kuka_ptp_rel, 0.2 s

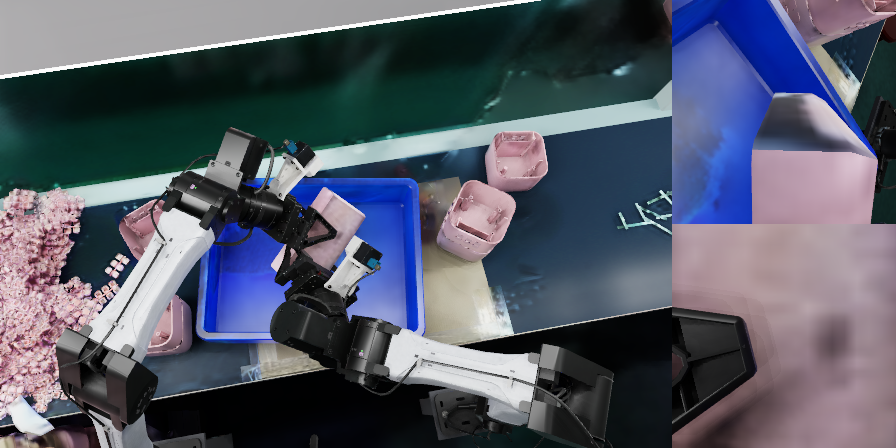R joints 63 85 55 -14 49 92, 280 -33 176, 88 9 -47, -33 -60 -73, 86. L joints -34 117 110 -58 43 0, 328 -50 199, -13 -73 -67, -65 -44 62, 77. Camera 45 -34 1051, 31 -5 -95, -17 -99 0

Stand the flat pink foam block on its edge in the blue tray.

R: GRIP(46.0)
L: GRIP(76.3)
